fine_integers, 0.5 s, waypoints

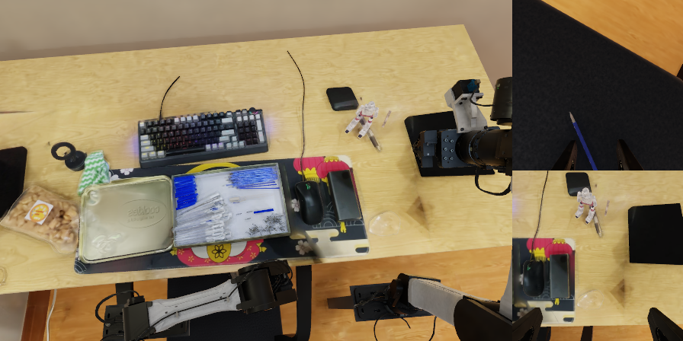R 276 -355 637, 47 -1 -88, 0 -100 1, 95. L 114 84 15, 42 18 -89, 49 -87 6, 36. Camera 9 28 1214, 39 -2 -92, -7 -100 -1
27646,-35480,63709,30394,-34,7583,9460,11444,8433,1465,-28826,-7830,-7211,3628

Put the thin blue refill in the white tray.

27658,-35464,63708,30402,-31,7590,9460,10762,9454,463,-28728,-7739,-6982,3140
